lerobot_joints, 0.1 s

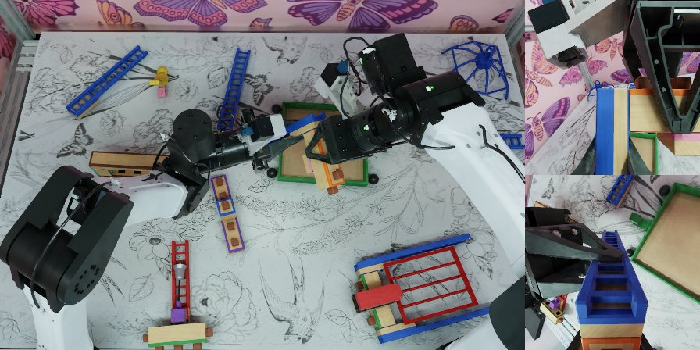R joints 21 99 90 -60 -28 6, 337 -91 202, 12 55 -83, 38 -79 -48, 37. L joints -31 117 57 60 44 18, 382 -58 188, 27 -96 0, -92 -26 -30, 23. Camera 3 2 866, 40 0 -92, 0 -100 0
{"right_j1.pos": 20.8, "right_j2.pos": 98.8, "right_j3.pos": 89.5, "right_j4.pos": -60.3, "right_j5.pos": -27.6, "right_j6.pos": 5.5, "right_grip.pos": 40, "left_j1.pos": -30.5, "left_j2.pos": 116.8, "left_j3.pos": 57.3, "left_j4.pos": 59.9, "left_j5.pos": 43.7, "left_j6.pos": 17.5, "left_grip.pos": 25}

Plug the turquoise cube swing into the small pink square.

{"right_j1.pos": 20.6, "right_j2.pos": 98.6, "right_j3.pos": 89.1, "right_j4.pos": -59.9, "right_j5.pos": -28.1, "right_j6.pos": 5.5, "right_grip.pos": 0, "left_j1.pos": -30.5, "left_j2.pos": 116.8, "left_j3.pos": 57.3, "left_j4.pos": 59.9, "left_j5.pos": 43.4, "left_j6.pos": 17.4, "left_grip.pos": 0}
